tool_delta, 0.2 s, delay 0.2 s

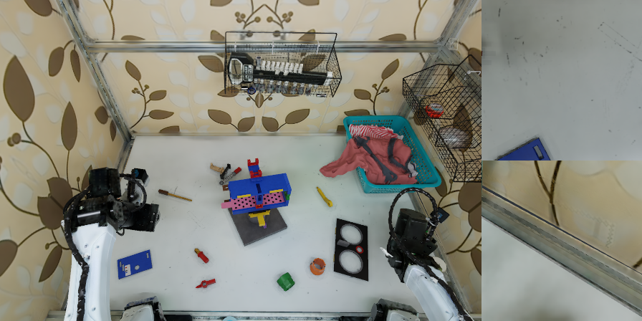R 522 782 356, 72 50 48, 56 1 -83, 37. L -276 679 364, 7 89 46, 99 0 -16, 77. Camera 893, -1 78 63, 100 2 0

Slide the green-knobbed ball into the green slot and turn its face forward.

R499501500500500500463 L500500500500500500501
